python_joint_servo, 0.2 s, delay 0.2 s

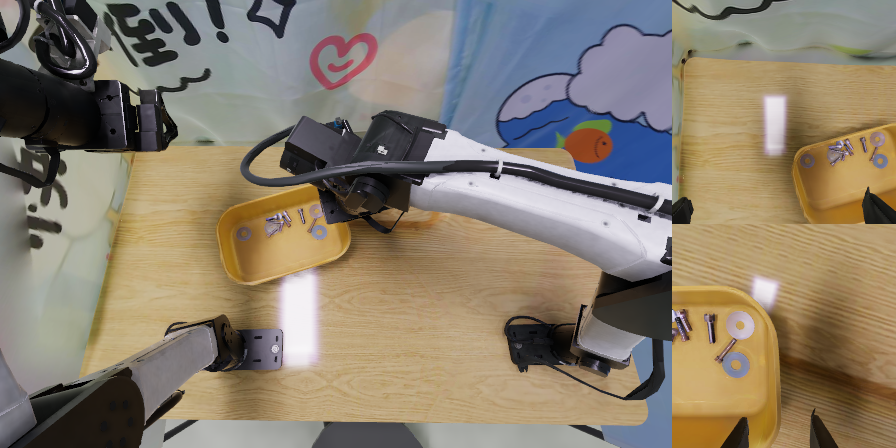R joints 63 121 111 -68 13 47, 239 83 126, 29 10 -95, 26 -97 -2, 32. L joints 13 77 98 -85 6 12, 270 354 298, 45 0 -89, 0 -100 0, 92. Camera 32 96 619, 32 1 -95, -2 -100 -2
right.servo_j([1.098, 2.104, 1.935, -1.187, 0.225, 0.826])
right.gripper.move(0.032)
left.servo_j([0.221, 1.344, 1.711, -1.484, 0.105, 0.203])
left.gripper.move(0.092)

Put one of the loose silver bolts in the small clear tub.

right.servo_j([1.173, 2.457, 2.373, -1.236, 0.238, 0.893])
right.gripper.move(0.031)
